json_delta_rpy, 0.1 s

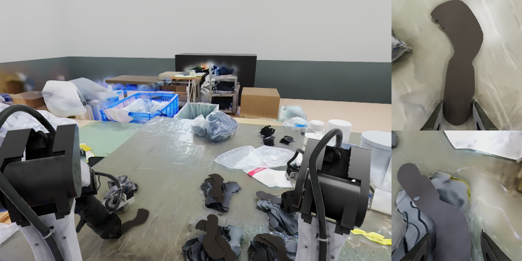R 514 -252 36, 59 23 -78, 37 -93 0, 59. L 293 283 17, 37 -16 -91, -43 -90 -2, 36. Camera -170 -83 560, 90 22 -37, 23 -97 0

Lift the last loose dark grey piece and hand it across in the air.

{"right": {"position": {"x": 1.1, "y": -0.2, "z": 1.9}, "grip": 0.65}, "left": {"position": {"x": 1.2, "y": 0.4, "z": 1.6}, "rotation": {"roll": 0.1, "pitch": 0.0, "yaw": -0.3}, "grip": 0.25}}
